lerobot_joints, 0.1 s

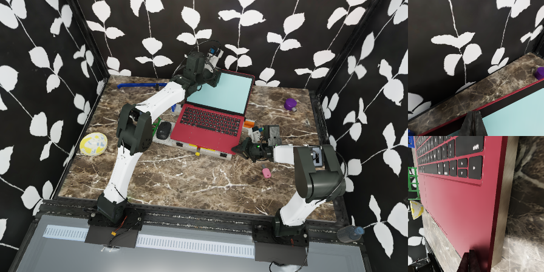R joints 10 96 38 3 -46 39, 315 -127 56, 28 77 -57, -10 -57 -82, 0. L joints -28 134 122 -8 7 2, 591 -33 239, 76 -55 -35, -58 -81 2, 0. Camera -175 -28 909, 54 4 -84, 9 -100 2
{"right_j1.pos": 10.0, "right_j2.pos": 96.1, "right_j3.pos": 38.1, "right_j4.pos": 3.3, "right_j5.pos": -45.6, "right_j6.pos": 38.6, "right_grip.pos": 0, "left_j1.pos": -28.0, "left_j2.pos": 134.2, "left_j3.pos": 122.4, "left_j4.pos": -8.4, "left_j5.pos": 7.2, "left_j6.pos": 2.3, "left_grip.pos": 0}

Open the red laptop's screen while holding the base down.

{"right_j1.pos": 10.0, "right_j2.pos": 96.1, "right_j3.pos": 38.1, "right_j4.pos": 3.2, "right_j5.pos": -45.5, "right_j6.pos": 38.7, "right_grip.pos": 0, "left_j1.pos": -27.3, "left_j2.pos": 139.7, "left_j3.pos": 129.6, "left_j4.pos": -12.2, "left_j5.pos": 7.5, "left_j6.pos": 3.8, "left_grip.pos": 0}
